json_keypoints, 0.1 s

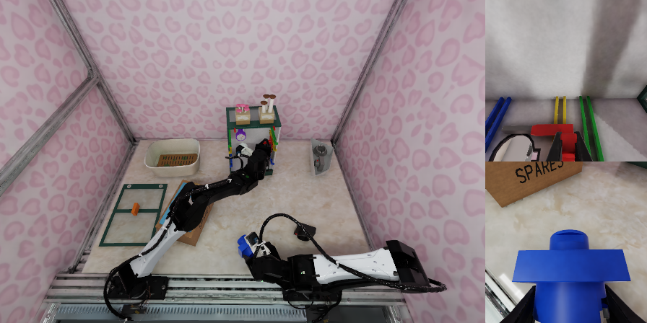R 106 -99 72, 59 49 -64, 64 -77 0, 62. L 541 -161 198, 97 -23 -1, 0 -1 100, 13. Camera -145 -62 880, 64 0 -77, 1 -100 0
{"right": {"points": [35.2, -158.1, 148.8, 79.9, -67.4, 72.1, 132.4, -130.4, 72.2]}, "left": {"points": [423.7, -134.1, 199.1, 540.6, -161.5, 214.8, 540.5, -161.2, 182.1]}}

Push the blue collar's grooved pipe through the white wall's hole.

{"right": {"points": [37.0, -160.1, 149.7, 94.2, -84.5, 73.3, 121.0, -116.3, 73.1]}, "left": {"points": [423.6, -134.3, 199.0, 540.5, -161.5, 208.4, 540.5, -161.3, 188.4]}}
